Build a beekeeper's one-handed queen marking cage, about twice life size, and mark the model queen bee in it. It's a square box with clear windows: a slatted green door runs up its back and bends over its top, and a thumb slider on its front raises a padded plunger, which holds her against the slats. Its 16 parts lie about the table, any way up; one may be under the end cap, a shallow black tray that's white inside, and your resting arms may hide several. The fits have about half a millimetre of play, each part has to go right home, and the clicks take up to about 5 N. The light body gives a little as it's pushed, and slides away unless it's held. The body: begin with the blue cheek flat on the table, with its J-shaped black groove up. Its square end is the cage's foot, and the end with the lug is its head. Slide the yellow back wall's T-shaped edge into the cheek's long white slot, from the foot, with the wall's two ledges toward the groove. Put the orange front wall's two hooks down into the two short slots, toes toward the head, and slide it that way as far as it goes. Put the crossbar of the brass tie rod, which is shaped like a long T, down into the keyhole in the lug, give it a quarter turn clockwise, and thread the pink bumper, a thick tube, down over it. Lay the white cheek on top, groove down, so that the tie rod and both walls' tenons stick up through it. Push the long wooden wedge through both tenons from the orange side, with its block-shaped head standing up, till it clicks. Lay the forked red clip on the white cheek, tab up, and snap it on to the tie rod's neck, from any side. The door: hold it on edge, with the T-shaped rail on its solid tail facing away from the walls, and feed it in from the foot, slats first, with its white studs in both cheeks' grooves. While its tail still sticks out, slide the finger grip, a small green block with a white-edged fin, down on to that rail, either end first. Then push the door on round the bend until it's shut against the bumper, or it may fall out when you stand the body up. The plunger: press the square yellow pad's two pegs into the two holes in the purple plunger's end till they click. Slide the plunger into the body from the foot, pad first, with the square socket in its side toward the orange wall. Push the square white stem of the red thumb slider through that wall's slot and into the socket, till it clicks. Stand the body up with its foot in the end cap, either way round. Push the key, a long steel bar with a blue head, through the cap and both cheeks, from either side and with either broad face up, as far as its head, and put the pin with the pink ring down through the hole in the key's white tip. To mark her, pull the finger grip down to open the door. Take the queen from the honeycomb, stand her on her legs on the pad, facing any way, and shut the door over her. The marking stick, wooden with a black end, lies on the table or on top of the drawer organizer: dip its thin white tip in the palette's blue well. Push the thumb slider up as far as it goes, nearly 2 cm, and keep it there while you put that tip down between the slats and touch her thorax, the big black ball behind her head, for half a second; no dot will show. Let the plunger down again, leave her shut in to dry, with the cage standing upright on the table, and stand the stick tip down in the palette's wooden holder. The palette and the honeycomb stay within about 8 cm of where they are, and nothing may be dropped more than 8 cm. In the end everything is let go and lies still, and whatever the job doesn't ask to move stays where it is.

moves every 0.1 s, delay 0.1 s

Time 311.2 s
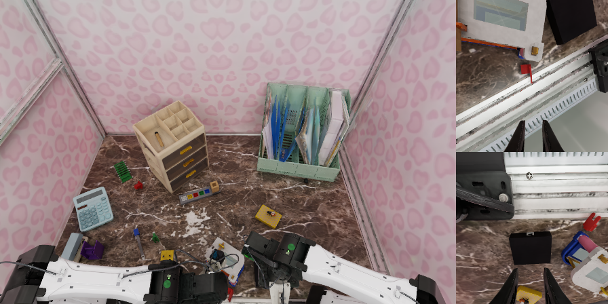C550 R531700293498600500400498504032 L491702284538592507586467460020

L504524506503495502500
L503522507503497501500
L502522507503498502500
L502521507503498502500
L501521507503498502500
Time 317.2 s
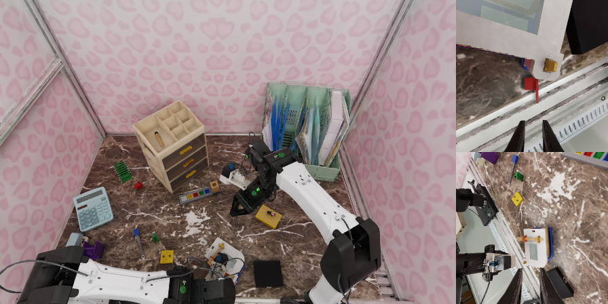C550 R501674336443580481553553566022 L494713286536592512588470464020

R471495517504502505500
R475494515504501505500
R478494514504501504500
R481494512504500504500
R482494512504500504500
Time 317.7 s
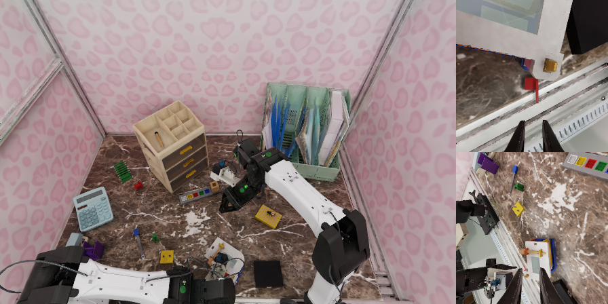C550 R494676339441579482554555564022 L494713286536592512588470464020

R483494511505500504500
R483495511505500503500
R483494511505500503500
R486494511505500503500
R490494510505500503500
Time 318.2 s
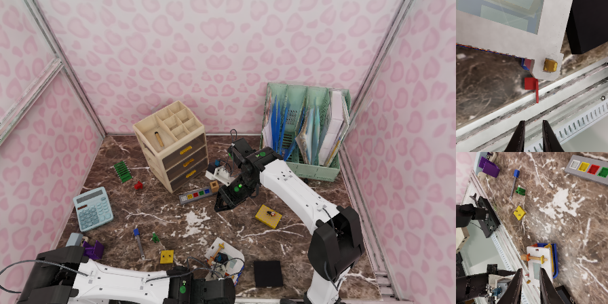C550 R490676340441579482554555564022 L494713285536592512588470464020

R492494509505500503500
R493493508505499503500
R493494508504499503500
R493494508504499503500
R494495507504499502500
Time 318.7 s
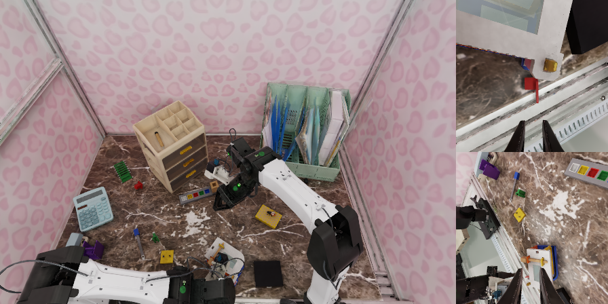C550 R489676341440578483554555564022 L494713285536592512588470464020

R495496504503499502500
R497498502
hold
hold
hold
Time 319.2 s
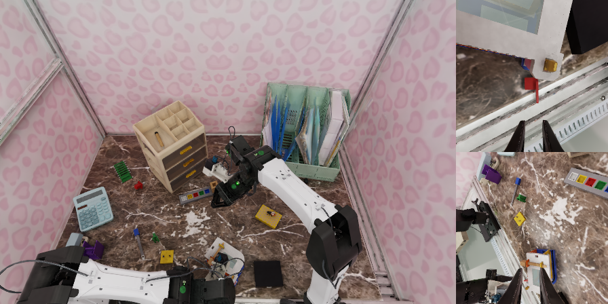C550 R488675343439578485552554566022 L494713285536592512588470464020

hold
L504506501
L508512502500499500500
L508511502
L511510502
L513507502500498496500
L513508502500498497500
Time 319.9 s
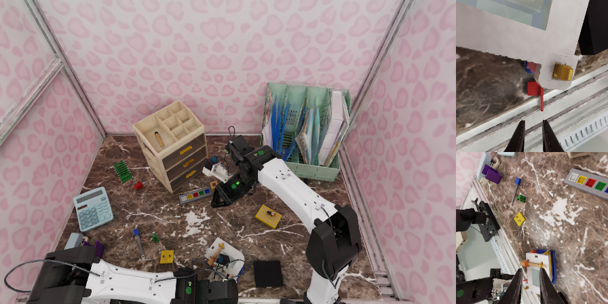C550 R488675343439578485552554566022 L494718286534593512589472464020

L511506502500498497500
L510504502500498497500
L510503503500498496500
L510504503500498496500
L510506503500498497500
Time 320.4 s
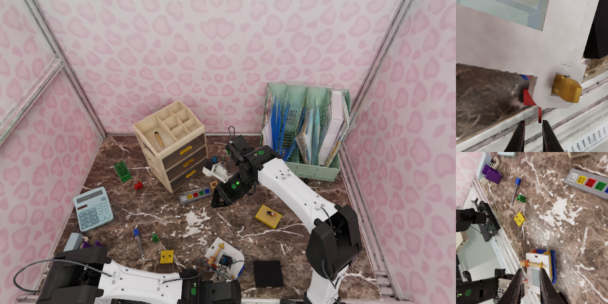C550 R488675343439578485552554566022 L496721286534593512589472464020

L509506502500499497500
L508503502
L507499501500499497500
L506498501500499497500
L505498500
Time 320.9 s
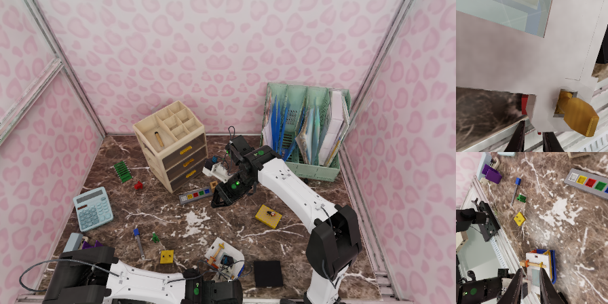C550 R488675343439578485552554566022 L497723287534593512589472465020

L505498500
L504499500
L503499500
hold
hold
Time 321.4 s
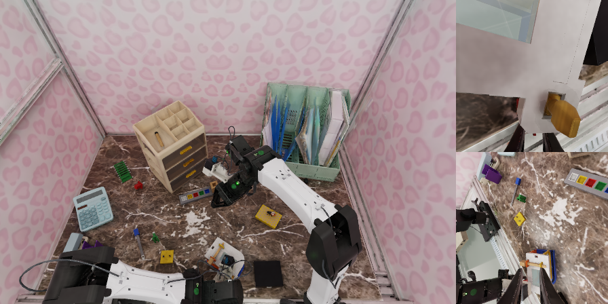C550 R488675343439578485552554566022 L499723287536592512589470465020

hold
L500500500500499500480
L500500500500500500480
L500500500500500500493
hold
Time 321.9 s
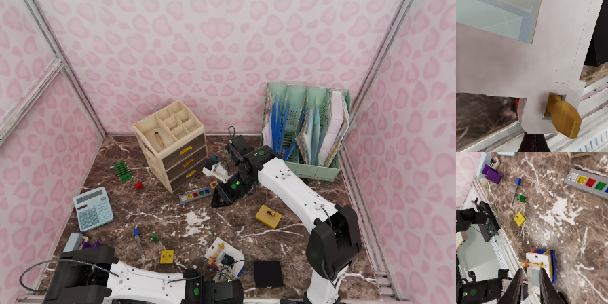C550 R488675343439578485552554566022 L499723287536592512589470466002

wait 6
L500500500500500500520
L500500500500500500520
L500500500500500500514
hold
hold
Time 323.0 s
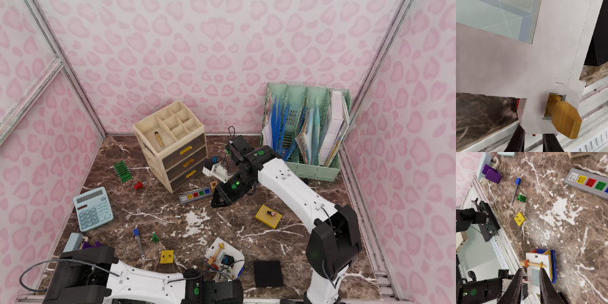C550 R488675343439578485552554566022 L499723287536592512589470466020

hold
L495491498500501500500
L490481496
L486472495500502500500
L483464494
L486474496
L489486496500502502500
L493494497500502503500
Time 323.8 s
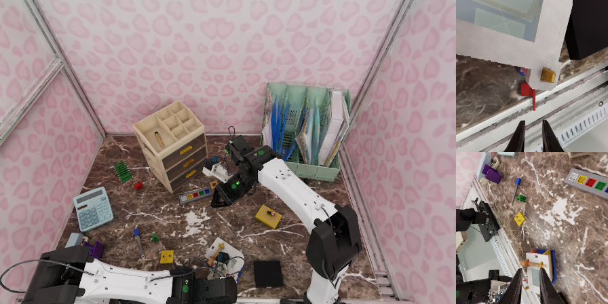C550 R488675343439578485552554566022 L495714286538592512588468466020

L496495497
L499494497
L500493497
L502493498
L503493499
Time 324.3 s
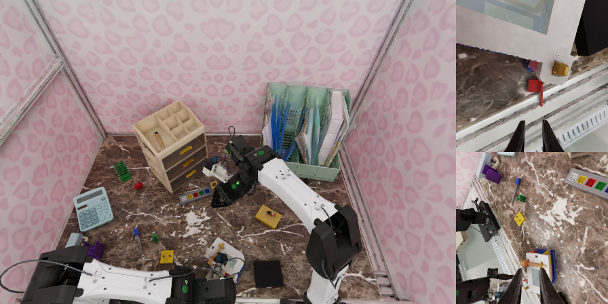C550 R488675343439578485552554566022 L493715286534593512589471465020

L503494499
L502496499
hold
hold
hold
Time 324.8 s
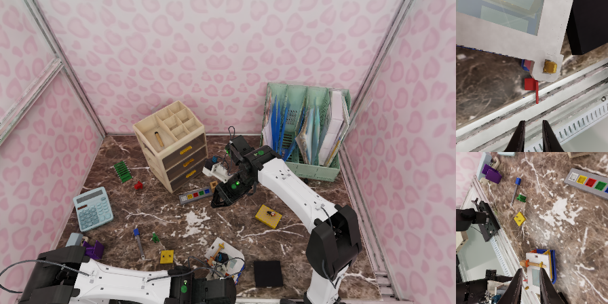C550 R488675343439578485552554566022 L494713286536593512589471464020

L502500500500498499500
R499499501 L505499500500497499500
L504499500500497499500
L504500501500497500500
L500503502501497501500
L499504502
L498505502
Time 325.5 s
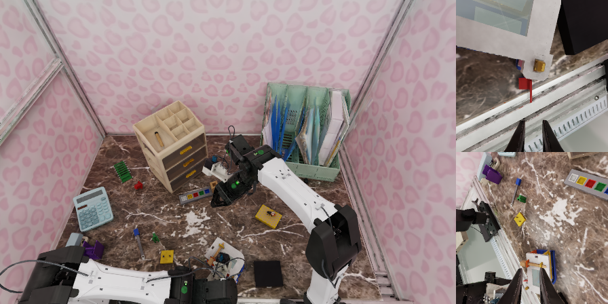C550 R488675343439578485552554566022 L495712285537592512588469464020

L498505503
L498505503
L498505502
L499504501
L499503501
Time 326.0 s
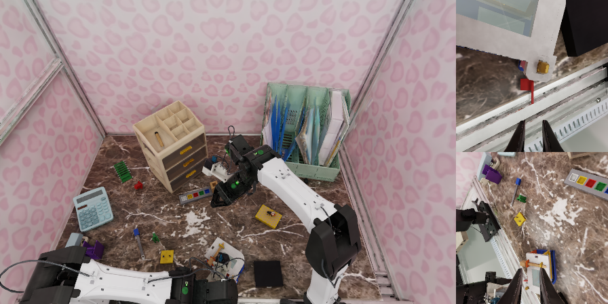C550 R488675343439578485552554566022 L495712285536592513589470466020

hold
hold
hold
L503508502
L505514503
L507518504
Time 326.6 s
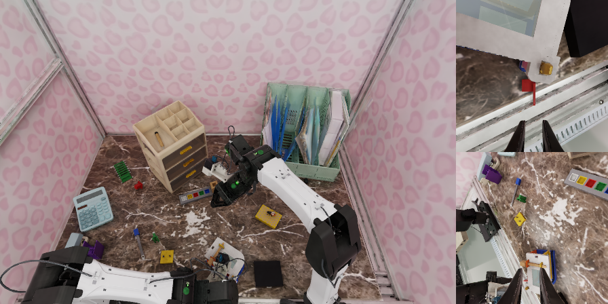C550 R488675343439578485552554566022 L495714285535593513590471466020

L508516503
L507513504
L505511504
L504510504
L503510504
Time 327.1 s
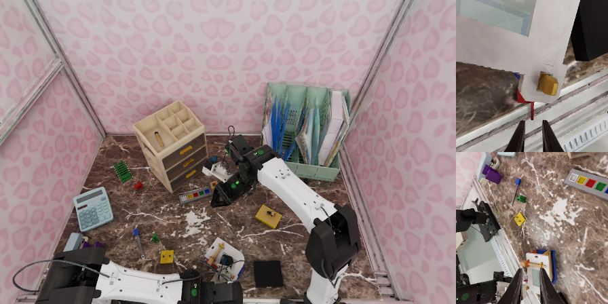C550 R488675343439578485552554566022 L498719286535593514590471467020

L503511504
L502511504
L500508503
L499505502
L499503502
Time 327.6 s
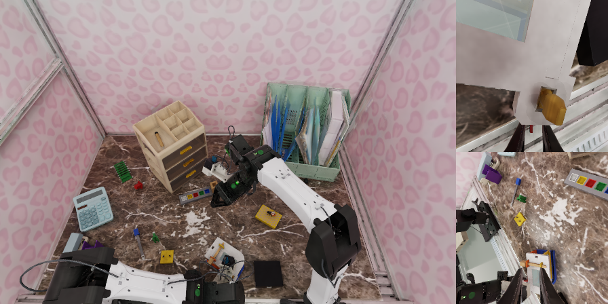C550 R488675343439578485552554566022 L499722286535593514590471467020

L499503502
L498503502
L498503501
L499502500
hold
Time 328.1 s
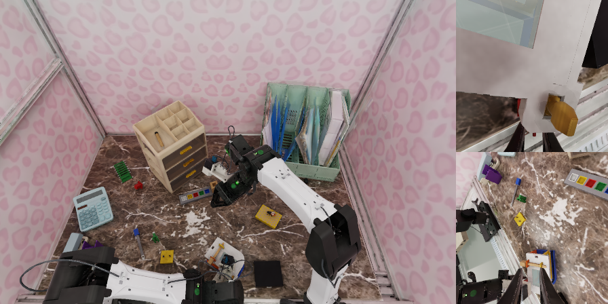C550 R488675343439578485552554566022 L499722287535592514589471466020

hold
L500500499499500500480
L500500499499499500480
L499501499499499500494
L500500500
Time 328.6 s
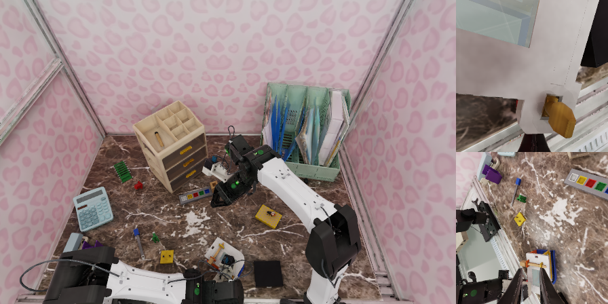C550 R488675343439578485552554566022 L499722287536592513589470466002

L499500500
L500500500
L499500500
L499500499
L499501500
hold
L499500499500500500520
L499501499500500500520
L500500500500500500515
hold
L502498500
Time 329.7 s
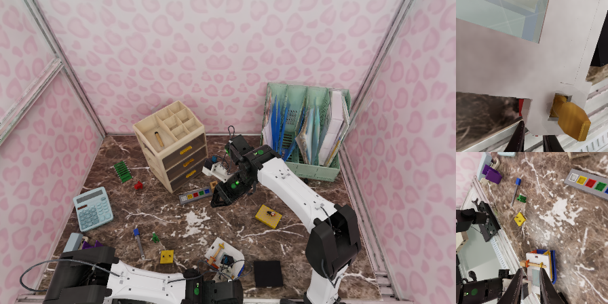C550 R488675343439578485552554566022 L498723287535593513589470467021

L502498500
L498489498
L494479496
L491470494
L489463494
L493472495
L495483497
L497492499
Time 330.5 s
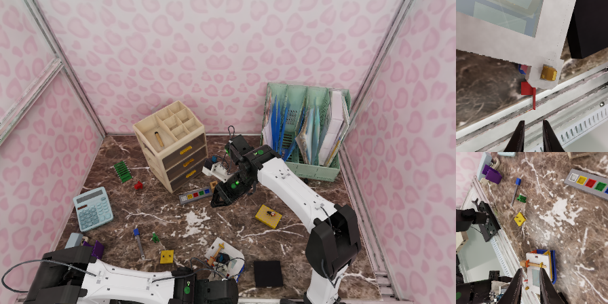C550 R488675343439578485552554566022 L496715286537592512589469467021

L498494499
L500493499
L501492499
L502492500
L503493501
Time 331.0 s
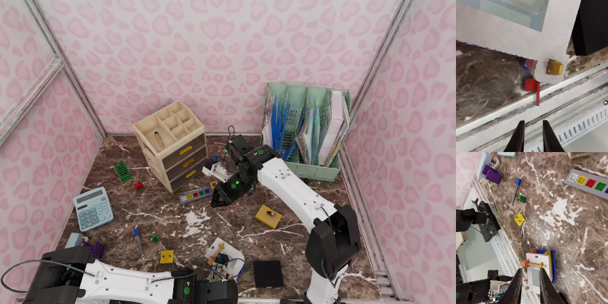C550 R488675343439578485552554566022 L494715285535593512590471467021

L502495502
L501498501
hold
hold
hold
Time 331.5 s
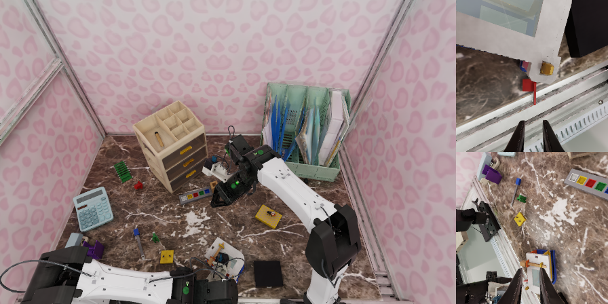C550 R488675343439578485552554566022 L495713286536592513589470467021

hold
L500499500
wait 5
L503508502
L506514503
L507519504
L507522503
L505521504
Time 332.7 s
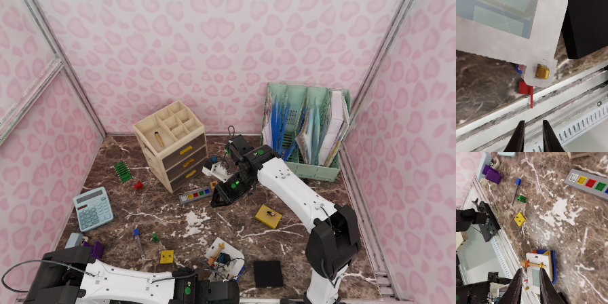C550 R488675343439578485552554566022 L497714286537592513589469467021

L504520504
L502520504
L501521504
L500521504
L498520503
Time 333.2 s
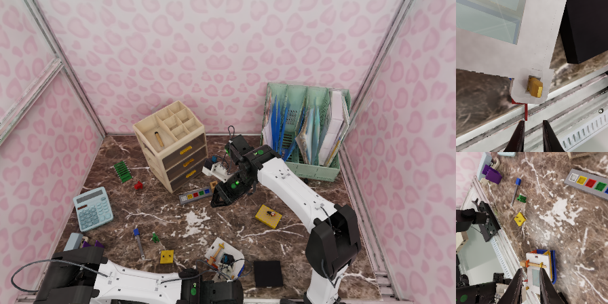C550 R488675343439578485552554566022 L500718286538592513589468467021

L497518503
L495516502
L495515502
L494515502
L493515502
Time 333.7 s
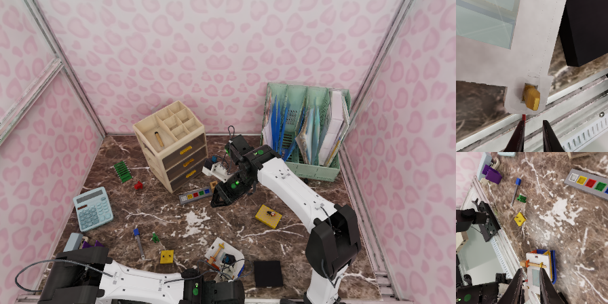C550 R488675343439578485552554566022 L501719286539591514589467467021

L493515502
L494512501
L498506499
L500502499
hold
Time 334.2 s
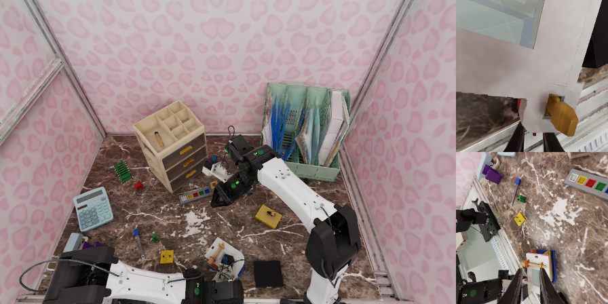C550 R488675343439578485552554566022 L499722287536592514589470467021

hold
hold
L499500500500500500479
L500500500500500500479
L500500500500500500493
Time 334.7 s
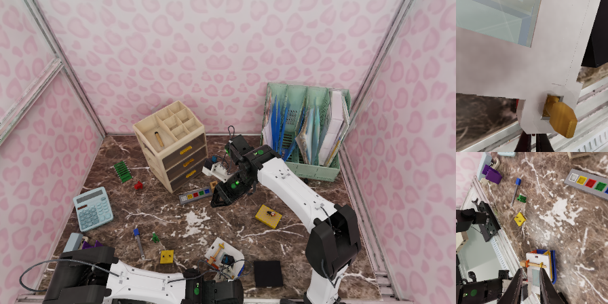C550 R488675343439578485552554566022 L499722287536592513589470466005

hold
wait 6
L500500500500500500520
L500500500500500500520
L500500500500500500514
hold
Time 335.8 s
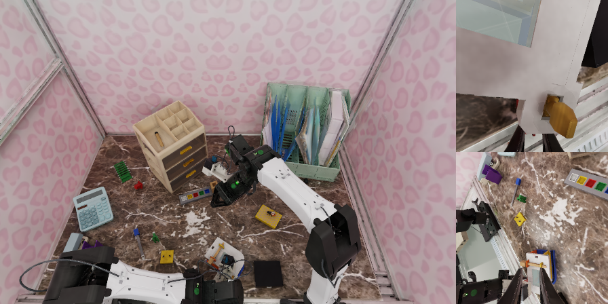C550 R488675343439578485552554566022 L499722287536592513589470466020

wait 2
L496490498
L492480495
L489471494
L488463493
L492471495
L496482495
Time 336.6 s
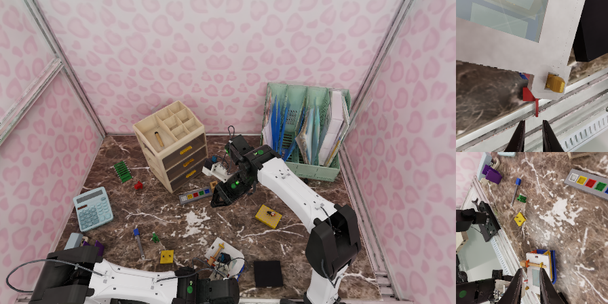C550 R487675343439578485552554566022 L496716287536592513589470466020

L499490497
L500491497
L502491498
L503490498
L504490498
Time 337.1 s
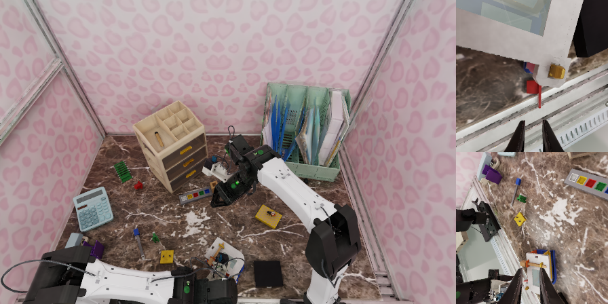C550 R487675343439578485552554566022 L494715286535593512590471466020

L503492499
L502495500
L500498502
hold
hold
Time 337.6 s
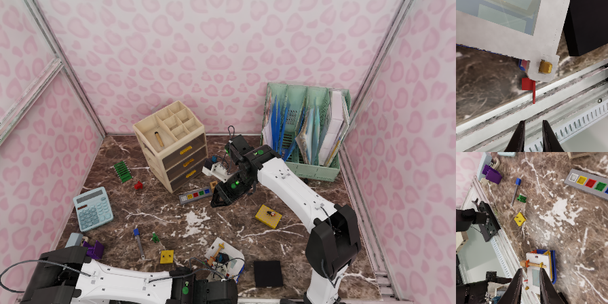C550 R487675343439578485552554566022 L495713285536592513589470467020

hold
hold
hold
L500500502
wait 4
L504508502
L506514503
L508519503
L506523503
L504522502
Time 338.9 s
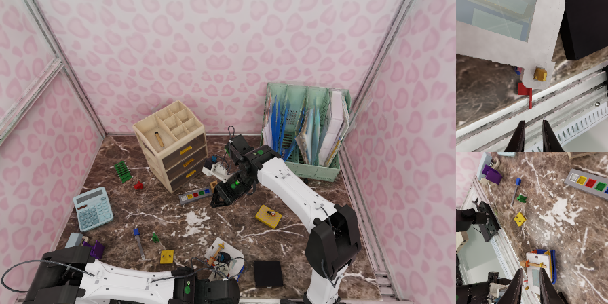C550 R487675343439578485552554566022 L497714286538592513589468467020

L502520502
L501520502
L499521502
L498523501
L498522501
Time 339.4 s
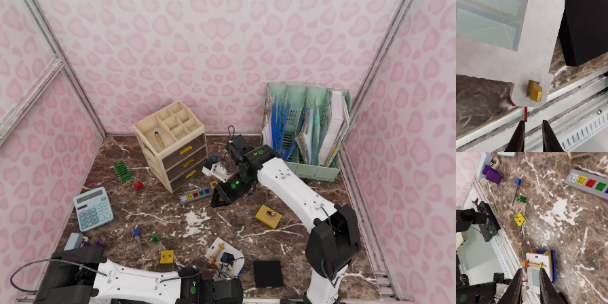C550 R487675343439578485552554566022 L500717287539591514589467467020

L497519500
L496516500
L495514499
L494514499499501503500
L493514499499501503500
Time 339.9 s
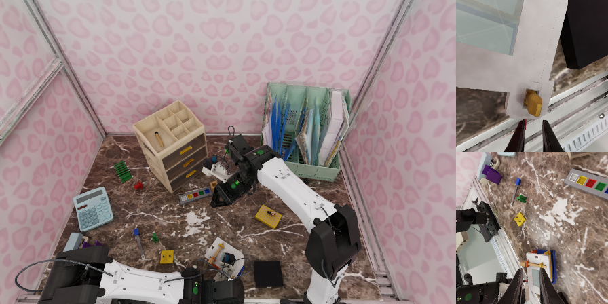C550 R487675343439578485552554566022 L501719287539591514588467467020

L494512499499500503500
L497507499
L500502499
hold
hold
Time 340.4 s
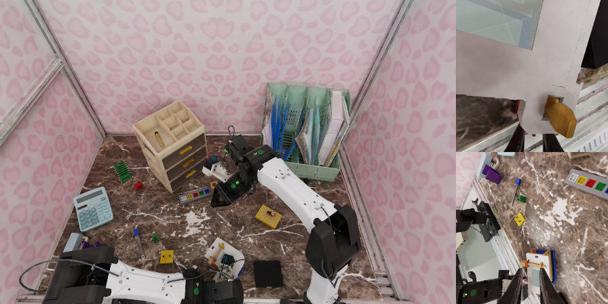C550 R487675343439578485552554566022 L499722287537592513589469467020

L499500499500500500480
L499500500500500500480
L499500500500500500493
hold
hold
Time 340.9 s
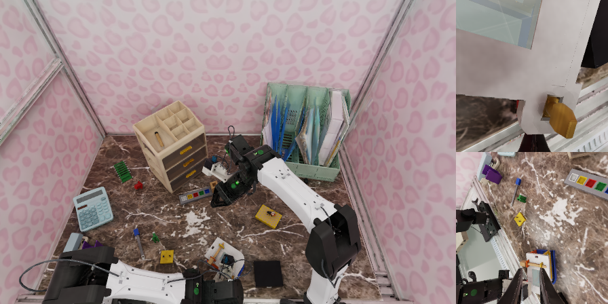C550 R487675343439578485552554566022 L499722287537592513589469467002

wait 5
L499500500500500500520
L499500500500500501520
L500500500500500501515
L502498500
L502498500
L503498500
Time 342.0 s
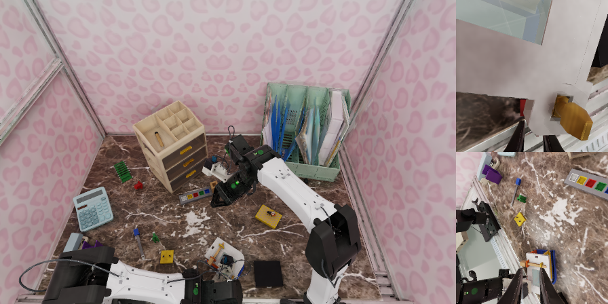C550 R487675343439578485552554566022 L498723287536592513589470467021

L499488498
L496478495
L492469494
L491463494
L494473495
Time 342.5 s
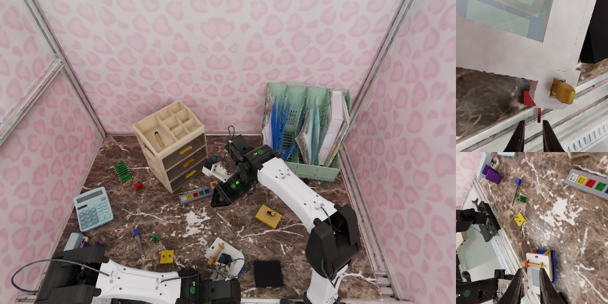C550 R487675343439578485552554566022 L496718287535593513589470466021

L495486496
L496496498
L498498498
L500497498
L501496498
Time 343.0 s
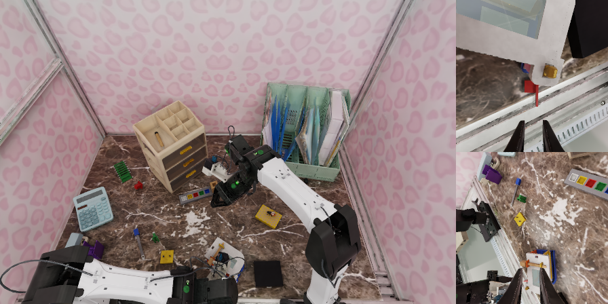C550 R487675343439578485552554566022 L495714286535593513590471466021

L502496499
L502496500
L502496501
L502496501
L502497501
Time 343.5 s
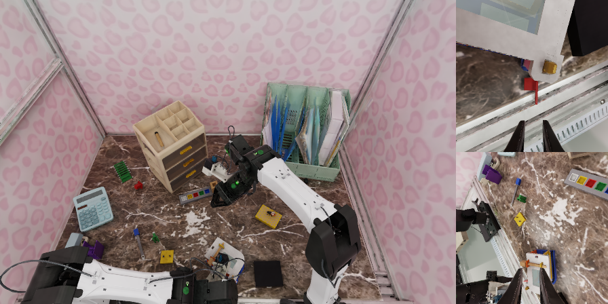C550 R487675343439578485552554566022 L495713285535593513590470467021

L501498501
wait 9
L502507502
L505513504
L505513503
L506518503
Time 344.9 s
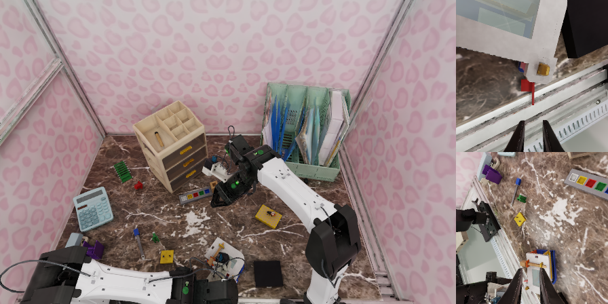C550 R487675343439578485552554566022 L496713286537592513589469467021

L505521503
L505522504
L502519503
L501518503
L500518503
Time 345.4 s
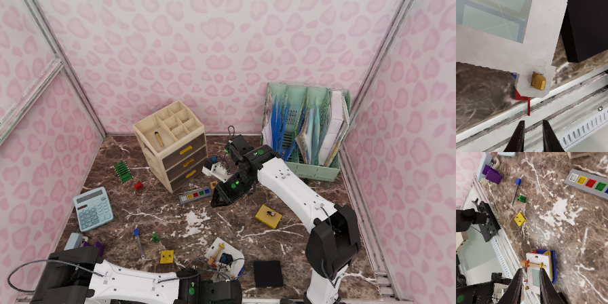C550 R487675343439578485552554566022 L498716286538592514589468467021

L499521503
L499522503
L498521502
L498518502
L497515502
